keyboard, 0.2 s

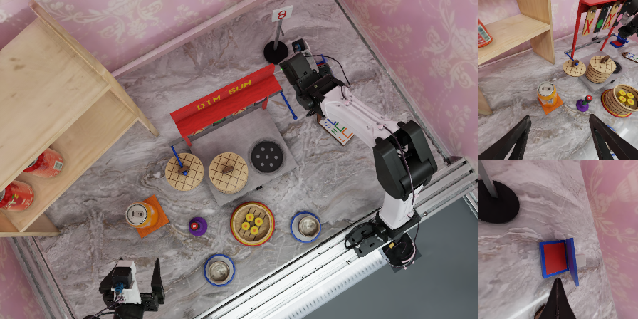R 213 1058 427, 28 77 58, 87 -46 20, 0. L -217 904 -67, 2 51 86, 100 0 -3, 76. Camera 1144, 0 98 18, 100 0 0

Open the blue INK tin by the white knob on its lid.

R> d2 f5 w4
